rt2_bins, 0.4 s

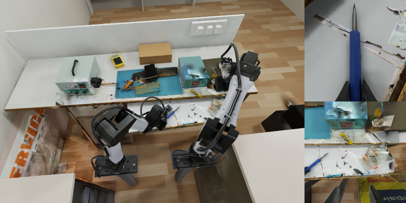R 266 -341 290, 49 -1 -87, -3 -100 0, 41. L 251 -78 13, 41 -53 -74, -81 -59 -3, 18. Camera -192 17 910, 55 -3 -84, -9 -100 -2

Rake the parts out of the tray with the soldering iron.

0 128 128 128 128 128 128 138 128 119 162 120 125 133 255
